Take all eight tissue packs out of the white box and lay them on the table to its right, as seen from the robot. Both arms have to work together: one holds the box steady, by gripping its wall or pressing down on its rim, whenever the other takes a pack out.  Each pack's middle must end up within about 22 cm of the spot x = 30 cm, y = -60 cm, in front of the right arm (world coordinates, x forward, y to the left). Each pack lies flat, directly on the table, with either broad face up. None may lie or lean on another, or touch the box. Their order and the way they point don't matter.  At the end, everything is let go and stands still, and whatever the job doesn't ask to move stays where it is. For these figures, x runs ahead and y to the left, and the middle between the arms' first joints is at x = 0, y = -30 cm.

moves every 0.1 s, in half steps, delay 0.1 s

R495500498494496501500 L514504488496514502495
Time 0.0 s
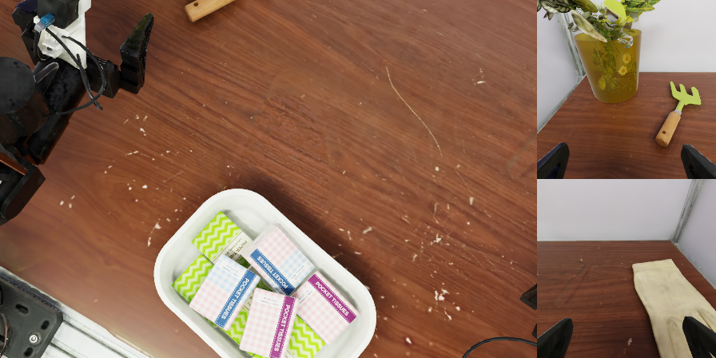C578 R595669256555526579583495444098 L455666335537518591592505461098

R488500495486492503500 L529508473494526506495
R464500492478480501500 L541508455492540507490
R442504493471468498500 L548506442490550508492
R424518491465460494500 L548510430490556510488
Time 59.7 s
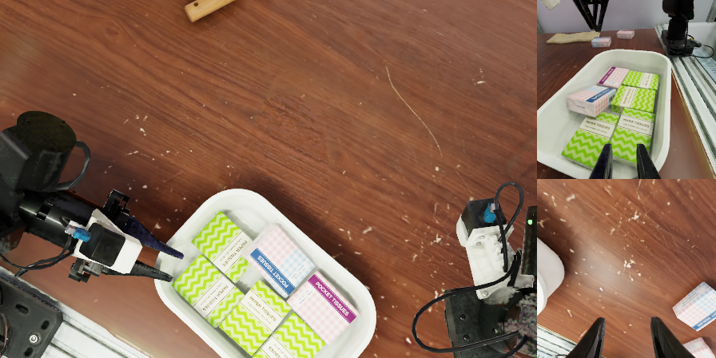C578 R553671247495600505599504516040 L474676258587530461458506410020

R432498526510480501493 L489530501497492515500
R418500529510474501500 L489532501497492515500
R435500527508480502500 L489532501498492517500
R437502530508480502493 L489530501497492515500
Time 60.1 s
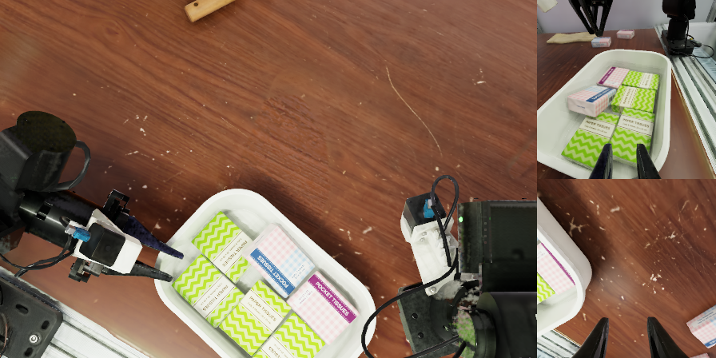C578 R541672249494600507595504530034 L474676258587530461458506410020

R431498536511478503493 L489530501497492515500
R415496540513474502500 L489532501498492517500
R432494535511480503500 L489532501497492515500
R433494537511480503494 L489532501497492515500
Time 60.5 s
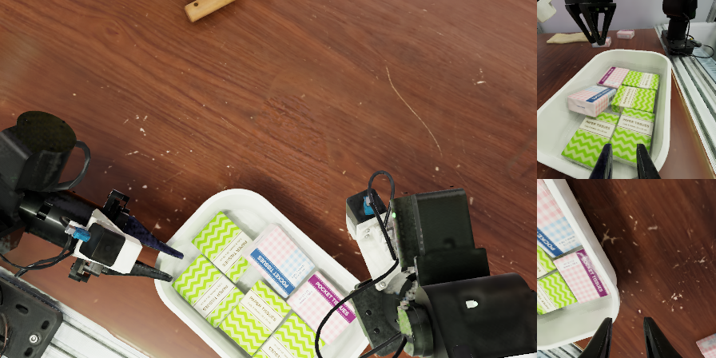C578 R530673252493599507590504543027 L474676258587530461458506410020

R429494537511478503494 L489532501498492517500
R413496541511472503500 L489530501499492514500
R429496532511478503500 L489530501499492514500
R432496535512476505494 L489532501497492515500
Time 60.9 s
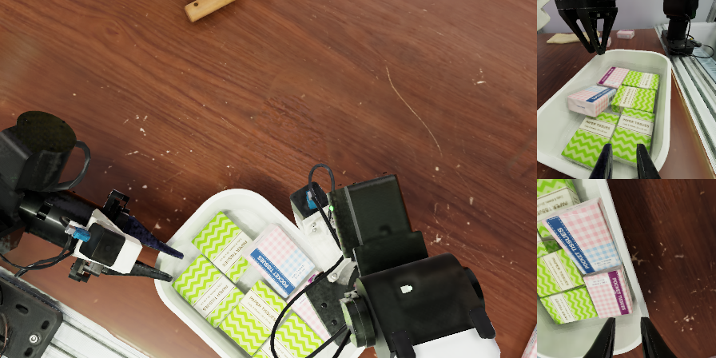C578 R519674255491599507584504554022 L474676258587530461458506410020

R429496537512474505494 L489530501497492515500
R412498544515468506500 L489530501497492515500
R425498534512474505500 L489530501499492514500
R449518528510478506500 L489530501497492515500
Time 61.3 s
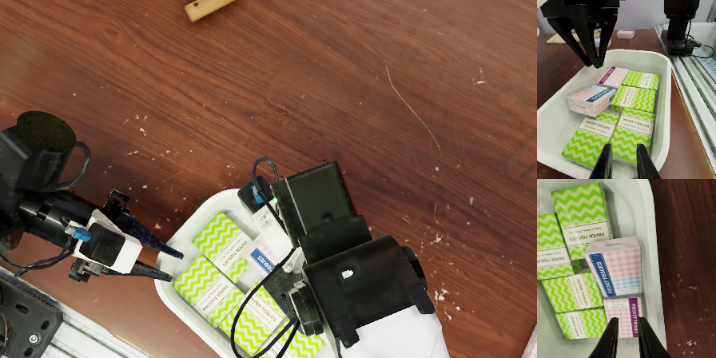C578 R509675258489599508576503565016 L474676258587530461458506410020

R468536524510482506500 L489532501497492515500
R478540519506488503500 L489532501497492515500
R485538510504492503500 L489530501497492515500
R486530508504494503500 L489530501499492514500
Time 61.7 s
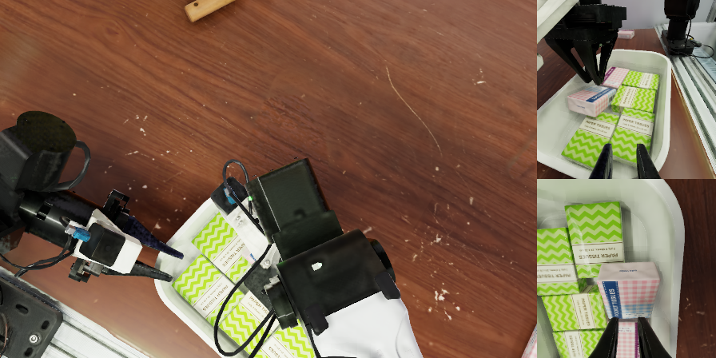C578 R505680260488599509571502570016 L474676258587530461458506410020

R486524508504496503500 L489530501499492514500
R487524505 L489530501497492515500
R488526502 L489530501497492515500
R489520501 L489530501497492515500
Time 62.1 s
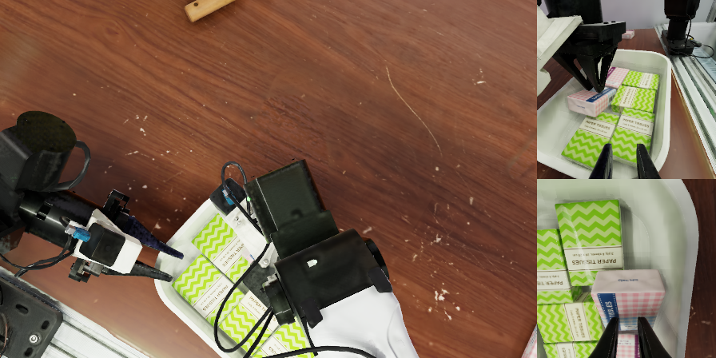C578 R505683261488599509570502571016 L474676258587530461458506410020

R489512501 L489530501497492515500
R490508503 L489530501497492515500
R489508501 L489530501497492515500
R489508501 L489530501497492515500
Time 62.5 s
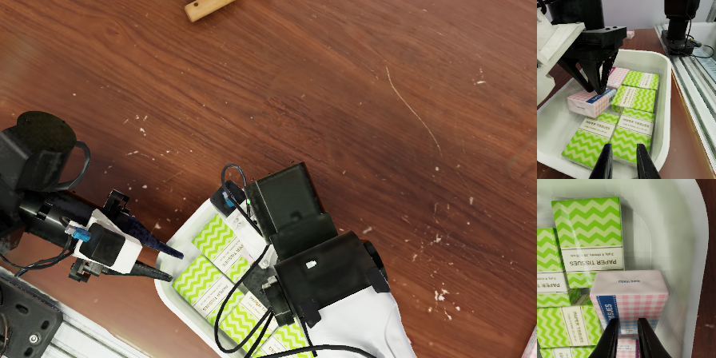C578 R505684261488599510570502571016 L474676258587530461458506410020

R489508501 L489530501497492515500
R487506498 L489530501497492515500
R484506493 L489530501497492515500
R482504487 L489530501497492515500
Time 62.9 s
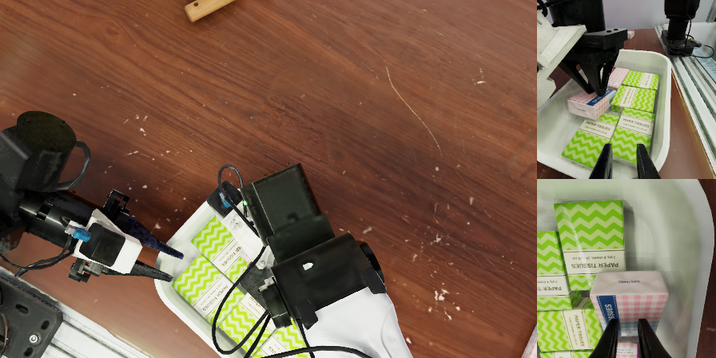C578 R503685261487599511570501572016 L474676258587530461458506410020

R481504483 L489532501497492515500
R489502483 L489532501497492515500
R492500486 L489530501497492515500
R496498489 L489528501499492514500
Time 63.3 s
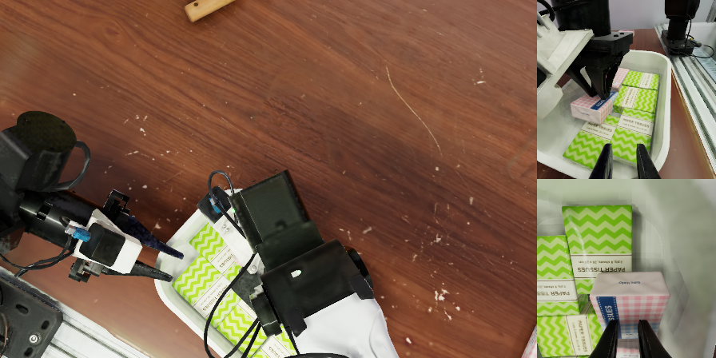C578 R502685260487599511569501572016 L474676258587530461458506410020

R496498489 L489530501499492514500
R499486485495502498500 L489532501497492515500
R502474478492502498500 L489532501498492517500
R501452486495502496500 L489530501499492514500
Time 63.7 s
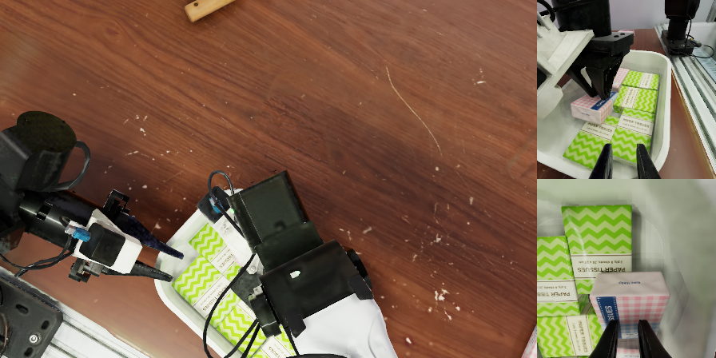C578 R501685260488599511569501572016 L474676258587530461458506410020

R502432492499504494500 L489530501499492514500
R490418519507506496540 L489532501498492517500
R482408546515506499540 L489532501498492517500
R487428543513506499531 L489532501497492515500
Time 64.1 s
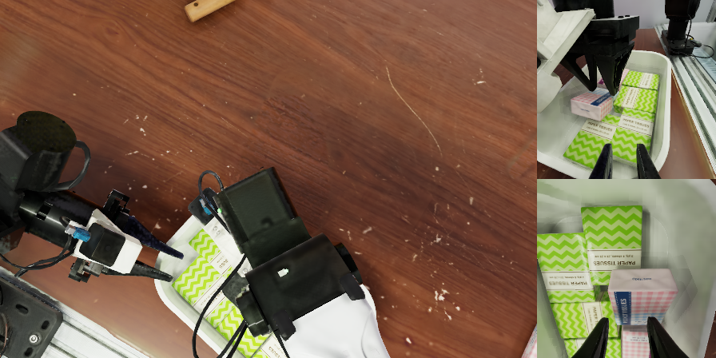C578 R499679259489599509569501572044 L474676258587530461458506410020

R498456526508506498510 L489532501498492517500
R512486505501504493505 L489532501497492515500
R513494499499504494500 L489530501497492515500
R510494506502504495500 L489532501498492517500
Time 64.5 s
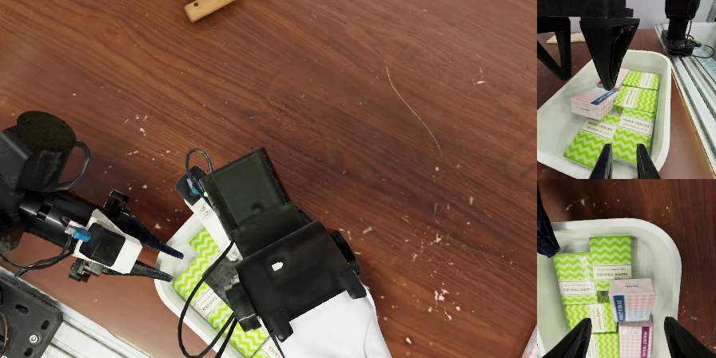C578 R498673263488598513570499572064 L474676258587530461458506410020

R508492507 L489530501499492514500
R505492509 L489532501497492515500
R502492508 L489532501498492517500
R501494506 L489532501497492515500
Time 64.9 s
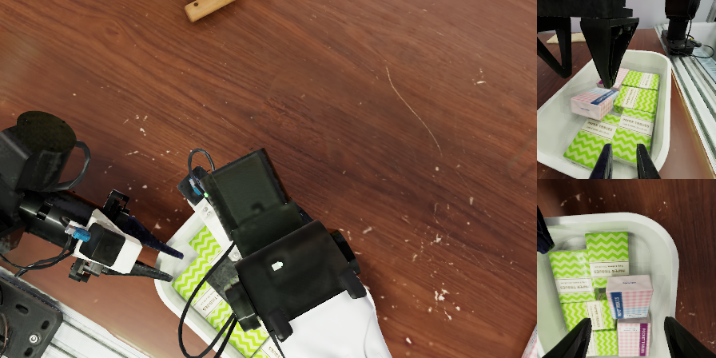C578 R498672263490599513571498571064 L474676258587530461458506410020

R500498504 L489530501497492515500
L489532501497492515500
L489530501499492514500
L489530501499492514500
R490514508501498502500 L489530501499492514500
R481528515502496504500 L489530501497492515500
R483528514502496504500 L489532501497492515500
